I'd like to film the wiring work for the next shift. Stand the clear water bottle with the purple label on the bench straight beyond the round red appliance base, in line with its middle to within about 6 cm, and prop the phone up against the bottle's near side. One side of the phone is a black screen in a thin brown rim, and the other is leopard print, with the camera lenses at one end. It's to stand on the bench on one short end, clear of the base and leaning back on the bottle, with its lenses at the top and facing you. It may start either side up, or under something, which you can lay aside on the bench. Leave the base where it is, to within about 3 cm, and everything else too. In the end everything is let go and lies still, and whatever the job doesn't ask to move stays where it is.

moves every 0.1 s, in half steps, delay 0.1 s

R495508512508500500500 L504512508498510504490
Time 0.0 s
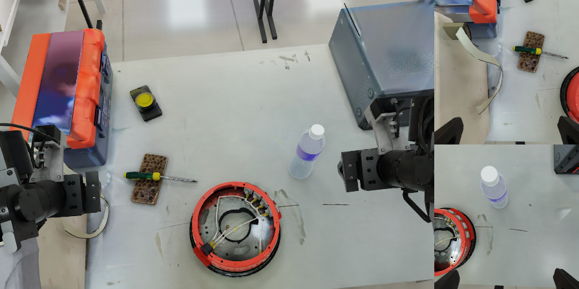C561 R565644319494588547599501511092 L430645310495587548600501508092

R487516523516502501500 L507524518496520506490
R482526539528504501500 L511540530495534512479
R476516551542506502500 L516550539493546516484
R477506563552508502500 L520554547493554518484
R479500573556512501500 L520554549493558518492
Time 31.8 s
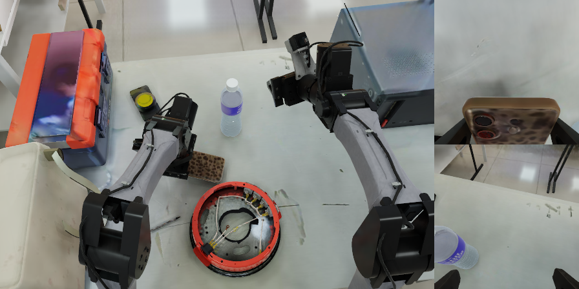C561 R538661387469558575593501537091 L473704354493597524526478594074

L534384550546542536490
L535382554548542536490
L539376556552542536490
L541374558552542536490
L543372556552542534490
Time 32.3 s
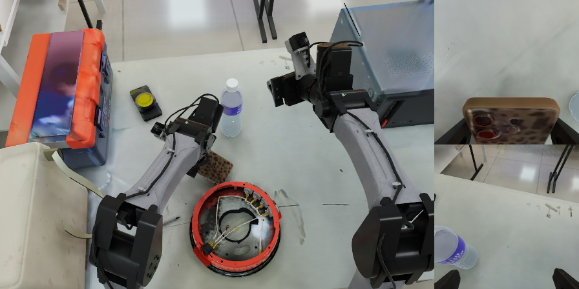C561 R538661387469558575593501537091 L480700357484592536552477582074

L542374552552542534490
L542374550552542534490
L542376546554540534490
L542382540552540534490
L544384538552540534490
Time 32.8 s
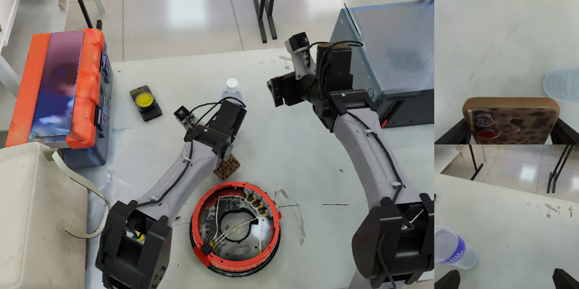C561 R538661387469558575593501537091 L489694361481582554576478561074

L546380538552538534490
L550376538553538532490
L552372536555538531490
L554370534555538530490
L553368532555538530490
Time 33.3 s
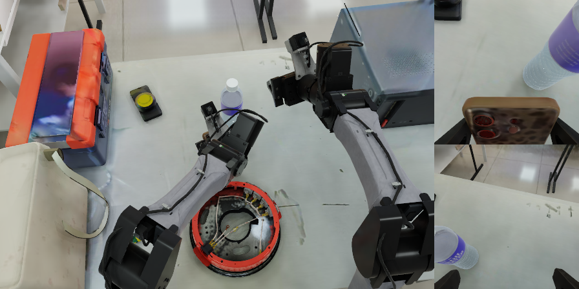C561 R538661387469558575593501537091 L498692363483571569593489534074

L552366532555534526490
L539368528551524518490
L531378531549518512490
L526386533546514508490
L521392529542512504490
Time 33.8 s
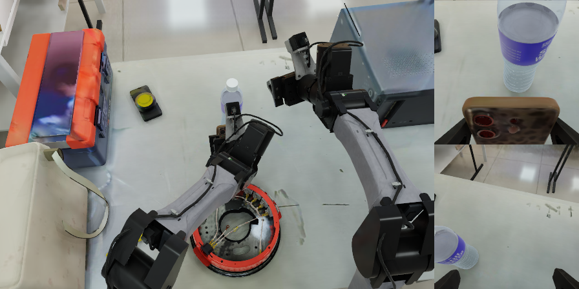C561 R538661387469558575593501537091 L506689365489560579599502512074

L517398529538506500490
L515404527536502496490
L511414528534500494490
L509422528530498493490
L507430526528498493490
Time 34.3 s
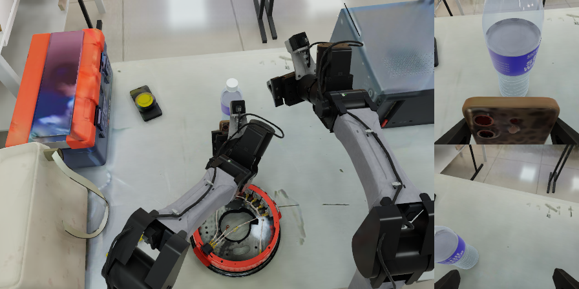C561 R538661387469558575593501537091 L507688367492555583600505507074

L507432524528496493490
L505434524526496493490
L505436522526496495490
L503438520524496495490
L505438520524496495490
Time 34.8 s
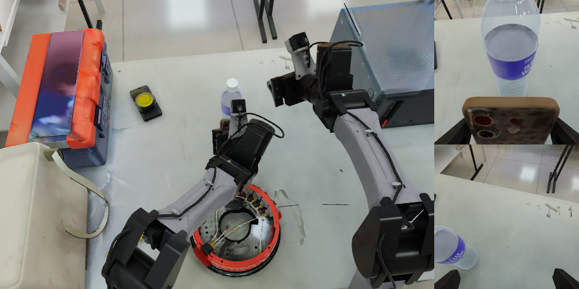C561 R538661387469558575593501537091 L508687367492554584600504506074

L503438520524496495490
L503438520524496495490
L503438520524496495490
L503438520524496495490
L503438520524496495490
L503442518522496495490
L503446516520496495490
L503446516520496495490
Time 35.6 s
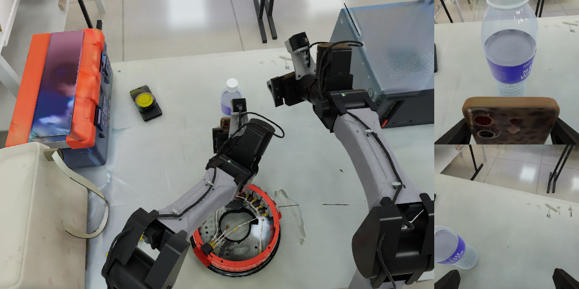C561 R538661387469558575593501537091 L508686368492552585600504506074

L503446516520496495490
L503446516520496495490
L503446516520496495490
L503446516520496495490
L503450514518496493490
L504458510514498493490
L504464506510500494490
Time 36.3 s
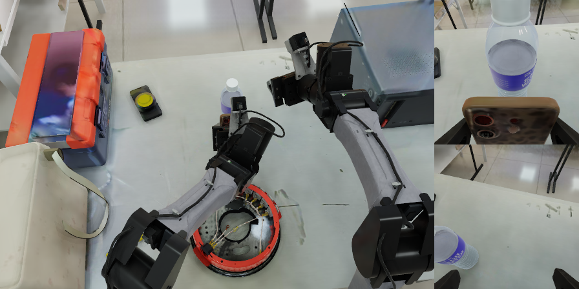C561 R538661387469558575593501537091 L508683369491548587600504508074

L504470504508500496490
L504470504506500496490
L504472502506500496490
L504472502506500496490
L504472502506500496490
L504482510506500496490
L505492516506500496490
L505506528506500494490
L506522536506498496490
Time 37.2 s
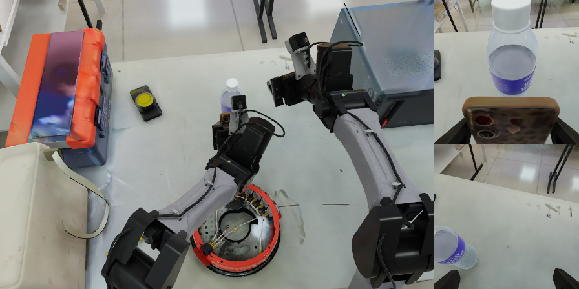C561 R538661387469558575593501537091 L508682370491547588600503508074

L506534538504498496490
L502534540
L499512532506498496490
L501490528508498494490
L505480524508500494490
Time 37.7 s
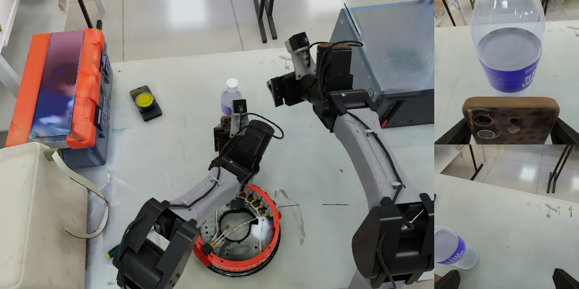C561 R538661387469558575593501537091 L508690373490547588599504509074

L505480520508500494490
L503484518506500494490
L503488518504500494490
L503490516504500496490
L501490516504500496490
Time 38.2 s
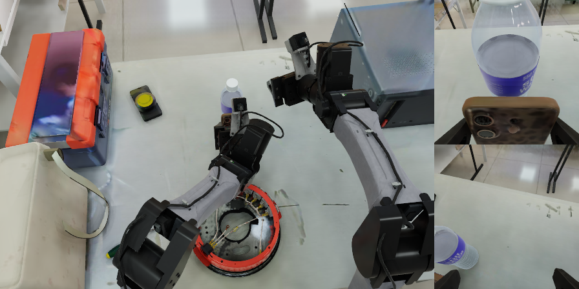C561 R538661387469558575593501537091 L509689374490546588600503509074

L501494518504500496490
L501498518504500496490
L501506518
L501514520
L501520518
L499520518
L497514516
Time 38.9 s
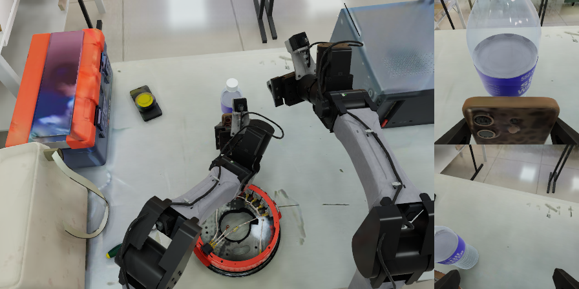C561 R538661387469558575593501537091 L509690375491545589600503509074

L497508514
L497508512
L497510512
L497510512500500498519
L497510512500500498519
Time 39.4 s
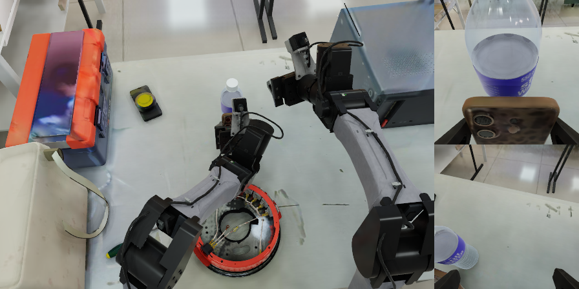C561 R538661387469558575593501537091 L509691375491544589600502509074

L496510510500500498517
L494516508
L494520506
L492522504494500502500
L494514490492500502500
